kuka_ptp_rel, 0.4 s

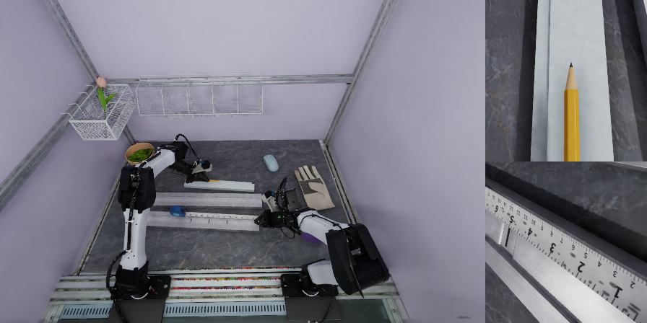R joints 15 78 28 -11 -43 17, 225 -123 57, 16 76 -63, 22 -65 -72, 0. L joints -10 136 109 -57 46 85, 445 108 49, -6 -72 -69, -100 9 -2, 6. Camera -123 -58 877, 63 -1 -77, -1 -100 0

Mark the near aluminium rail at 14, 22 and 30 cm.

R: PTP_REL {A1 -0.09, A2 -0.38, A3 -0.23, A4 0.27, A5 -0.12, A6 0.36}
L: PTP_REL {A1 0.09, A2 0.02, A3 -0.53, A4 0.65, A5 -0.08, A6 -0.03}
L: GRIP(0.0)
